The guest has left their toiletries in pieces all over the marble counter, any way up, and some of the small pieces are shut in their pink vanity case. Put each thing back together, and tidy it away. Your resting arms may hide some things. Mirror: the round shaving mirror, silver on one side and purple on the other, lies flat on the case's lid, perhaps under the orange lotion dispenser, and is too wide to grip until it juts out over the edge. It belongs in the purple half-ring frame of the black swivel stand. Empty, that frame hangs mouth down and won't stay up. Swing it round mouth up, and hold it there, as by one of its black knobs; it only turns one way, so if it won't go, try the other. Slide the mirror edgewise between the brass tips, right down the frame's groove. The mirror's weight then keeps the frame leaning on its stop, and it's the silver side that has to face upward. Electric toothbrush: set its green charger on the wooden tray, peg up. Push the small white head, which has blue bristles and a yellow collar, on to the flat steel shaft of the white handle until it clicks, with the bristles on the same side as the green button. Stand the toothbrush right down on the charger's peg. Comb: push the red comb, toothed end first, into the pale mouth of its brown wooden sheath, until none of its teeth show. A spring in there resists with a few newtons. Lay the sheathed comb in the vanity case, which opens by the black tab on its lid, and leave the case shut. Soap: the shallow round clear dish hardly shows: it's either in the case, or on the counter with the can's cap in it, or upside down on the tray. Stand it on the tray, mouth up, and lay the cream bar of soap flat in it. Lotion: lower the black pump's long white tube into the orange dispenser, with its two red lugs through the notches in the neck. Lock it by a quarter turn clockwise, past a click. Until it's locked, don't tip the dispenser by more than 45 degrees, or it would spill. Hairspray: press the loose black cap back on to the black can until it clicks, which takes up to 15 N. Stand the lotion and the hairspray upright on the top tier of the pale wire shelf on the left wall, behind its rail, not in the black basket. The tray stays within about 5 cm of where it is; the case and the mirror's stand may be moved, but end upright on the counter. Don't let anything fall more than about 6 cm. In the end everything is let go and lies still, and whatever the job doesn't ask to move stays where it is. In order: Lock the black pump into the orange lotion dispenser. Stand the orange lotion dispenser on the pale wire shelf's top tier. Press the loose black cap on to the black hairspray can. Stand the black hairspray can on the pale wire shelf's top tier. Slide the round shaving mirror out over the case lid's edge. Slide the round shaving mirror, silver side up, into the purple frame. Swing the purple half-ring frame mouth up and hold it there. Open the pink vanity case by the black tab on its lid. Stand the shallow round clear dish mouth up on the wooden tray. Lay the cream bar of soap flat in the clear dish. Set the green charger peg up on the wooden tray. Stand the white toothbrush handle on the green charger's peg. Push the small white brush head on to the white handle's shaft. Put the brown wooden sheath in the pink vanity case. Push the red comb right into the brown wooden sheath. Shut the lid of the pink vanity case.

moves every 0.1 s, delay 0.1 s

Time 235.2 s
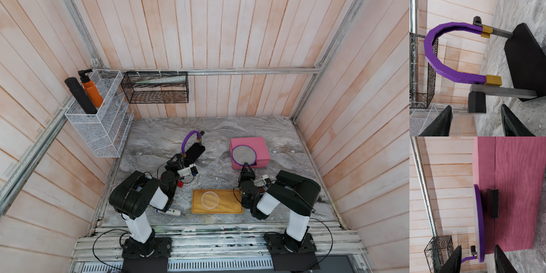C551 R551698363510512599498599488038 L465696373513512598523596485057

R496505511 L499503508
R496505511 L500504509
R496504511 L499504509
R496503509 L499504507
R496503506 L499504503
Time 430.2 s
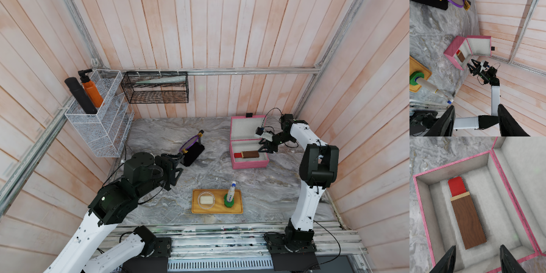C551 R573698391443580518531500595051 L480636330555546570513413548050

R493463524507530502505
R494462524507531501505
R495460525508531501505
R495460525508531502500
R496459526509532502500
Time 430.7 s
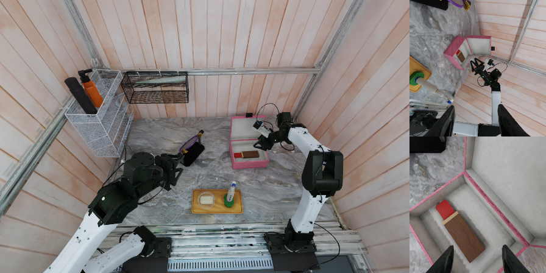C551 R569691395451579536560500580057 L480636330555546570513413548050

R497458526509532502500
R497455526509533502500
R497453526510533502500
R497450526510533502505
R497446528512533503505
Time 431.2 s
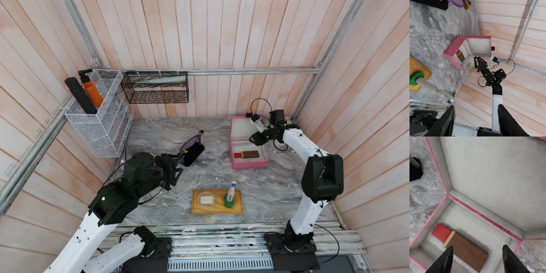C551 R565686400466580550583501556058 L480636330555546570513413548050

R497439530513534503500
R497436530514534503500
R499441527513531503500
R501452522510527503500
R504467517506523502500
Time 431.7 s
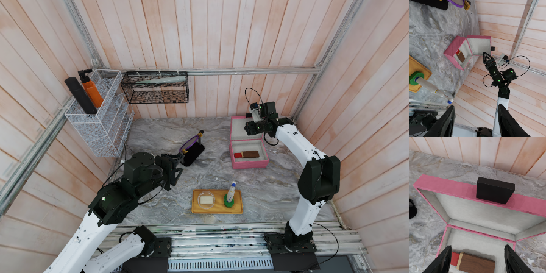C551 R559672407482574565596499527061 L480636330555546570513413548050

R505476515504519501500
R504479512504515500500
R503478510506512500500
R503478509506509500500
R503478508507507500500
